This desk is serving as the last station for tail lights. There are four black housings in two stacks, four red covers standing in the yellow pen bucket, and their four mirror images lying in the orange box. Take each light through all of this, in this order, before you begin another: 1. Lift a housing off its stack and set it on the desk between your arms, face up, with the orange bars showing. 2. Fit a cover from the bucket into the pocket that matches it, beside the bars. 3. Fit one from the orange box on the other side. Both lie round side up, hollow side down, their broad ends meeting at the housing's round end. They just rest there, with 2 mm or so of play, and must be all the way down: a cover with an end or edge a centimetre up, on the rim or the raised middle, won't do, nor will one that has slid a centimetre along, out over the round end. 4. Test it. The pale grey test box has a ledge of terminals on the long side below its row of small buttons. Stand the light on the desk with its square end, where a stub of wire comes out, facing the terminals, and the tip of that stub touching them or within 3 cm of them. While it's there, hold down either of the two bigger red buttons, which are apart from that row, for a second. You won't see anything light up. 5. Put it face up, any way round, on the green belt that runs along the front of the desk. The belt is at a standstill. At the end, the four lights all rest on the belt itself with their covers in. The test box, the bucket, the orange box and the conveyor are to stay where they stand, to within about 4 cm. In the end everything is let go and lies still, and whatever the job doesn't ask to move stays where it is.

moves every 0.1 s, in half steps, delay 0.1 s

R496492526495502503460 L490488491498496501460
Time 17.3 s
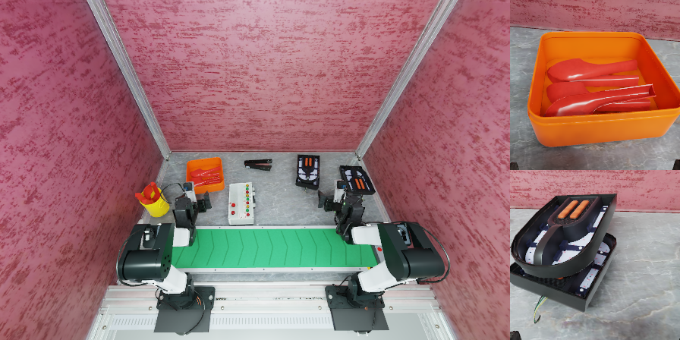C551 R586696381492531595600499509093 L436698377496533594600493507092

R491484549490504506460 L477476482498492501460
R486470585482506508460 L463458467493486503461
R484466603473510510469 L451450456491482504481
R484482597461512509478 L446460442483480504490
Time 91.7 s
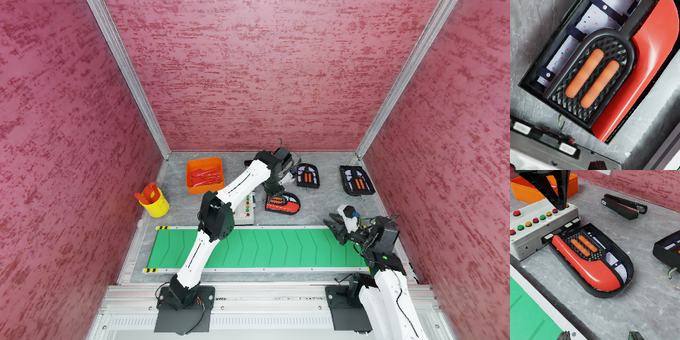C551 R570681340438531572575498566034 L522691372513598514548506412000

L500508500
L500504500
hold
hold
hold
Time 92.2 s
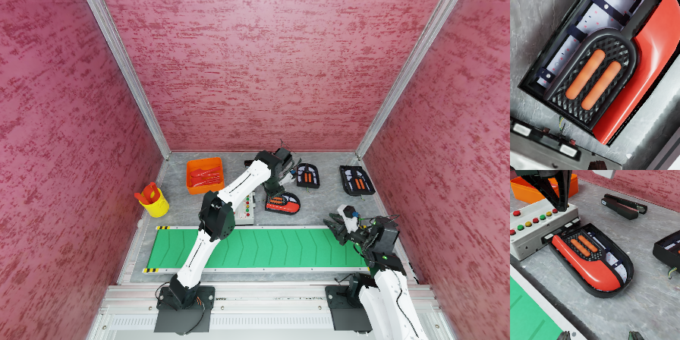C551 R570681340438531572575498566034 L522692372512598513547506412000

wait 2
L492512498
L484522498500496500500
L471538493
L464526496505494495500
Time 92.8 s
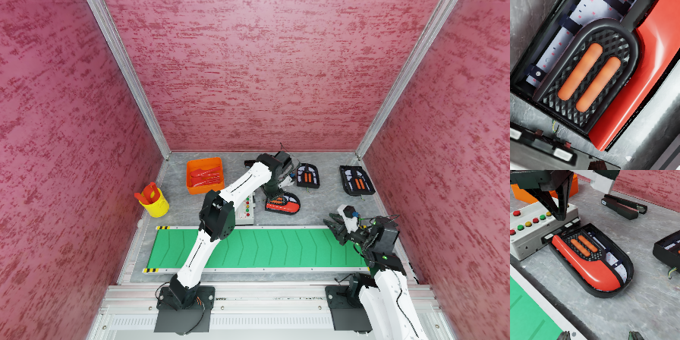C551 R570681340438531572575498566034 L520698370508599510547504412000

L467506502511494490500
L475494509516494485500
L489492512516496485500
L495498511513498489500
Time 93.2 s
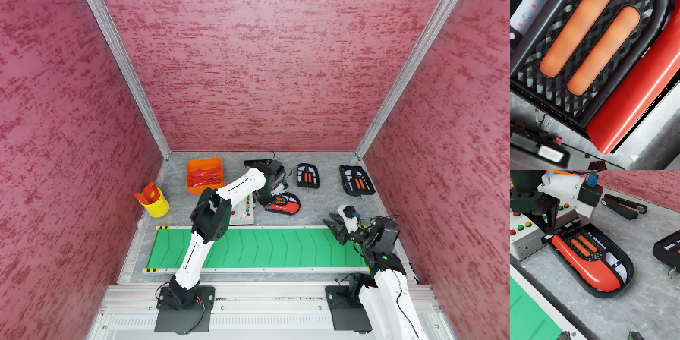C551 R570681340438531572575498566034 L512707367507599508550504414000

L501496515513500489500
L501496513511500490500
L498492510510500492500
L503488513511500490500
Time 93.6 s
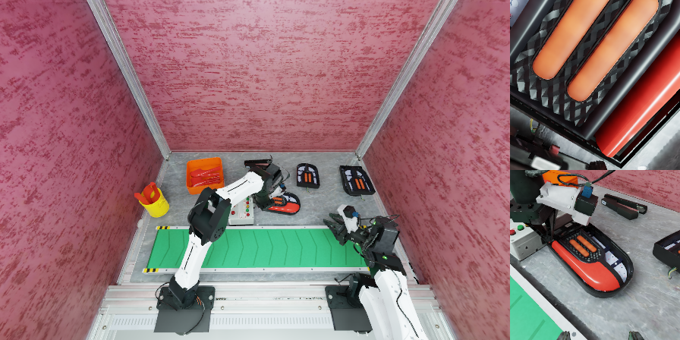C551 R570681340438531572575498566034 L512711367507599509550504414000

L504482511511500490500
L506476510509500490500
L506472510508500492500
L506470508508500492500
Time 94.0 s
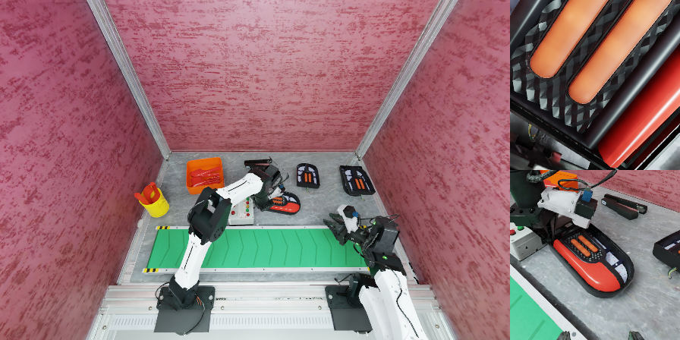C551 R570681340438531572575498566034 L511713368507599510550505414000

L506470508508500492500
L506470508508500492500
L504472507506500491500
L503480503503500495500
